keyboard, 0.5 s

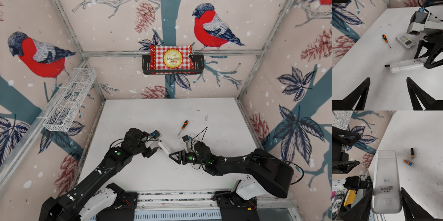R 36 777 321, -89 36 27, 45 77 45, 56. L -70 703 366, 55 61 57, 55 25 -80, 75. Camera 875, 0 77 64, 100 0 0

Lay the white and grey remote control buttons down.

R> a9 f10 s14 i6 q2 l6 x16 L> a7 f5 s12 k13 q15 l3
